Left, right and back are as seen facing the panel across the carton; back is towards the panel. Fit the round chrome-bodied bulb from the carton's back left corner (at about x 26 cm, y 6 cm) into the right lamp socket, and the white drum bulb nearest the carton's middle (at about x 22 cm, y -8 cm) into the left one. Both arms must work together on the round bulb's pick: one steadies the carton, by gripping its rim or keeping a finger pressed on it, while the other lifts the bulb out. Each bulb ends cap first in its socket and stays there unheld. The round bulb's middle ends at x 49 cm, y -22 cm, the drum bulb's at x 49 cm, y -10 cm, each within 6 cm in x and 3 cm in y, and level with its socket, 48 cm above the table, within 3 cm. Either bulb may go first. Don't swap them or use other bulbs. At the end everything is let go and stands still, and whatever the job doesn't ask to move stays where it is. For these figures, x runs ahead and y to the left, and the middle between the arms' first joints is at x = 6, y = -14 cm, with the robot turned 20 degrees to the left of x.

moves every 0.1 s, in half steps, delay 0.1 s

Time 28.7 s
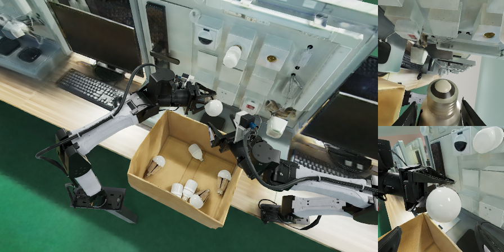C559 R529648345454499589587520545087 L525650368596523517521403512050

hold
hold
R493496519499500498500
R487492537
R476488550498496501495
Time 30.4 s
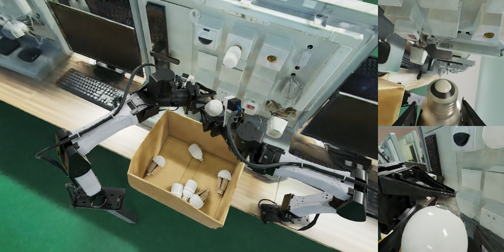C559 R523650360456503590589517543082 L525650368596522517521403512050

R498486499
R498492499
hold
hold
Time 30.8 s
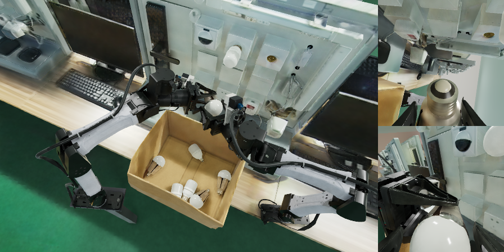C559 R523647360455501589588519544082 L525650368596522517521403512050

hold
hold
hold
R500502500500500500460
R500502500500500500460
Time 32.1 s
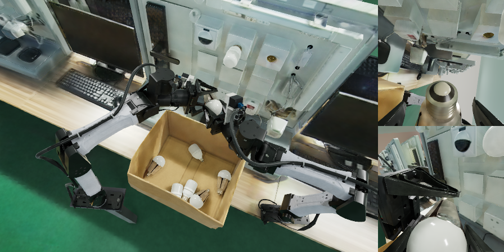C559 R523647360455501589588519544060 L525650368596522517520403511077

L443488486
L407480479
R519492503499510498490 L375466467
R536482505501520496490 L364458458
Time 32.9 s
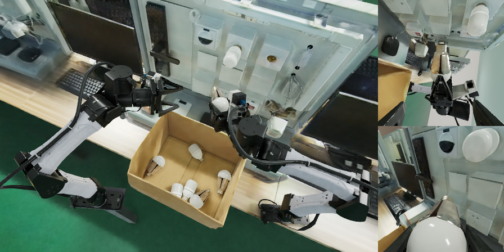C559 R531644362471507595595511528060 L495641362596521519519403511077

R676394515510586483490 L467506478499506502500
R671410518507582481490 L484514486496506501500
R627446524504560484490 L491518490494504502500
R580478526501536487490 L492516492
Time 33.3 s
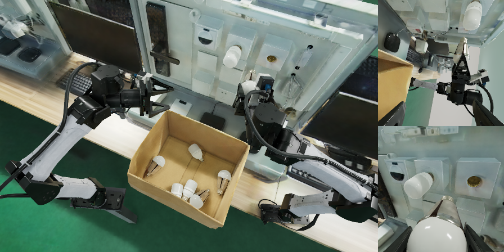C559 R554627365508502600600505492060 L489639359596521517519402510077

R538500519496518486490 L492510492
R517506510497510488490 L492510494
R511500503498506492490 L493508496
R511498501498506494490 L495506497
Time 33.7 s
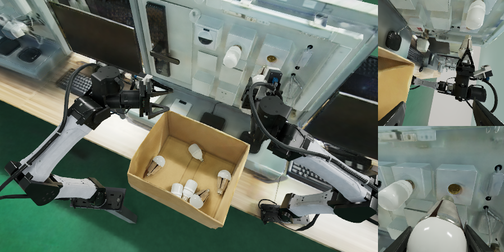C559 R560626367517502598598502483060 L489640358596521516520403511077

R511498501498506494490 L498504499
R511498501499506496490
R511500501499506496490
R509500502499506496490
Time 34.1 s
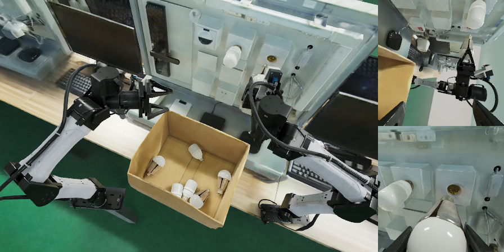C559 R561625367518502598598501482060 L488641358596521516520403511077

R506500500
hold
hold
hold
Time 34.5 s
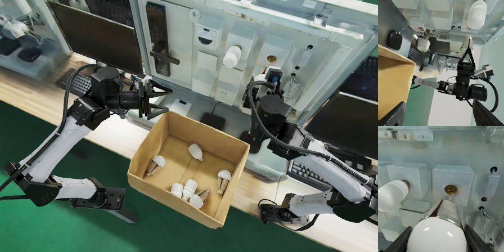C559 R561625367521502598598499479060 L488641358596522516520403511077

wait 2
R505500509
R509500518
R509500527
R504500530502496499490
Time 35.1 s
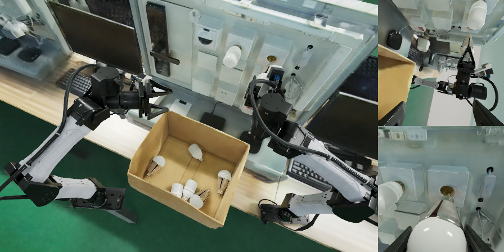C559 R564625369524502597597499476060 L488641358596522516520403512077

R500498529502494501490
R498500530500492500490
R496502530500492500490
R496500530500492500490
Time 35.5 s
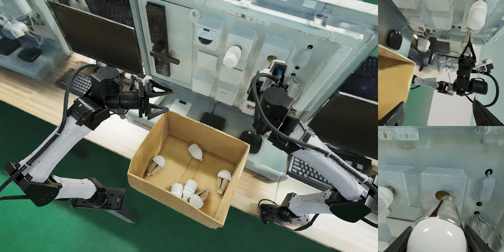C559 R567625374526502597597499474060 L488641358596522516520403512077

R496500532500490500490
R499498533502490501490
R505502542500494500490
R514502538
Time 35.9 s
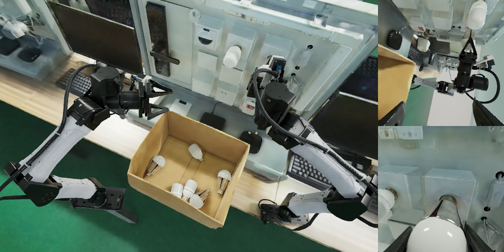C559 R567625379522502598598499478060 L488641358596522516520403512077

R510500522
R505500511
R505500511
R507500511
R507500511
R507500511
R507500511
R507500511
R507500511
R507500511
R507500511
R507500511
R507500511
R505500505501500502528
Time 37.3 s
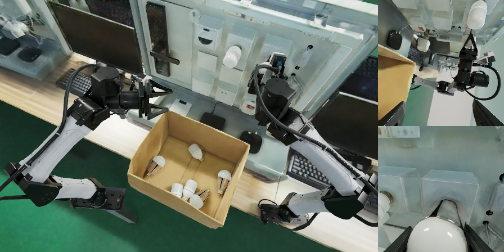C559 R567625381522502598598499478060 L488641358596522516520403512077

R502498501502500501528
R500498500501500502520
R488500495
R486502485
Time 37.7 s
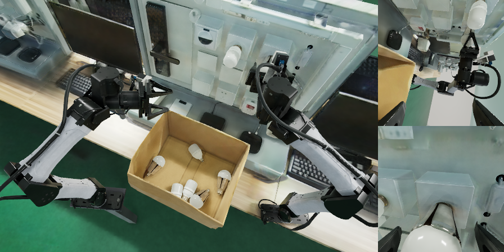C559 R569625382523502597597499477087 L488641358596522516520403512077

R484504477
R481504453
R476502428
R482502410
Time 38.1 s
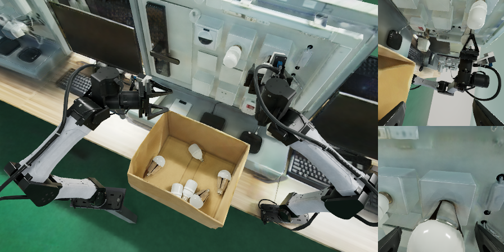C559 R567625379522502597597499478087 L488641358596522516520403512077

R492502403
R498508424
R500514444
R502518468
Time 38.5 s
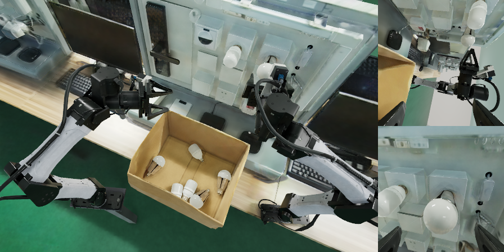C559 R564622366521501598598500479087 L488641358596522516520403512077

R501520479
R502516485
R498516486
R496516486
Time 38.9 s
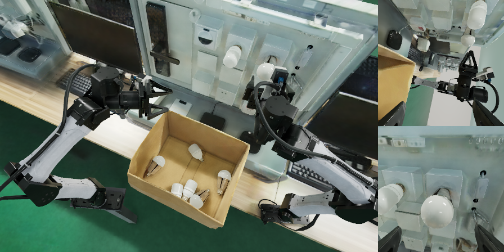C559 R564623365524501597597499477087 L488641358596522516520403512077

R496516486
R499512490
R500506494
hold
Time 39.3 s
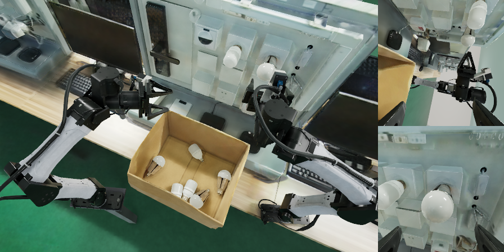C559 R564624363523502597597499477087 L488641358596522516520403512077

hold
hold
hold
hold
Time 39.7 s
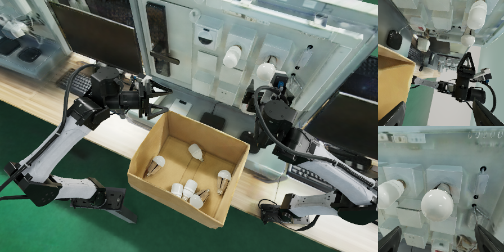C559 R564625363522502597597500478087 L488641358596522516520403512077

hold
hold
hold
hold
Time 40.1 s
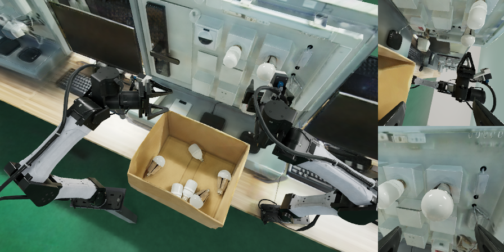C559 R564625363522502597597500478087 L488641358596522516520403512077

hold
hold
hold
hold
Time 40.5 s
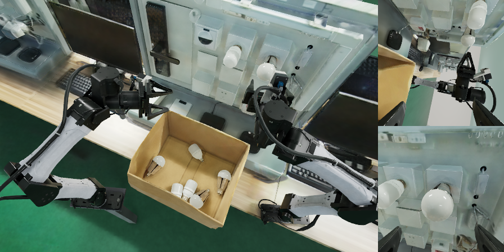C559 R564625363522502597597500478087 L488641358596522516520403512077

hold
hold
hold
hold
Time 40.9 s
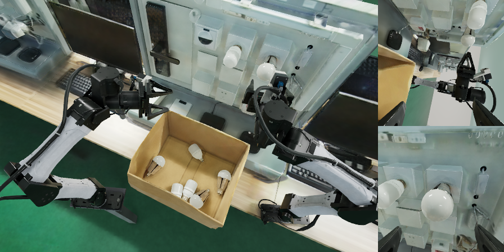C559 R564625363522502597597500478087 L488641358596522516520403512077

done
